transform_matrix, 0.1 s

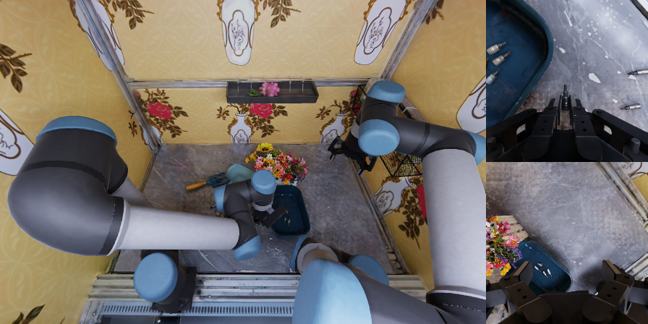R 329 -310 317, -1 -1 -100, -67 -74 1, 85. L 230 -16 88, 0 0 -100, -65 76 0, 10. Camera -120 36 880, 64 2 -77, 1 -100 -2
right matrix: 0.743 -0.669 -0.008 0.329 -0.669 -0.743 -0.010 -0.310 0.000 0.013 -1.000 0.317; gripper: 0.085
left matrix: -0.756 -0.654 0.005 0.230 -0.654 0.756 -0.001 -0.016 -0.003 -0.004 -1.000 0.088; gripper: 0.010

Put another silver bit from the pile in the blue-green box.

left matrix: -0.625 -0.780 0.002 0.242 -0.780 0.625 0.006 -0.115 -0.006 0.002 -1.000 0.128; gripper: 0.000
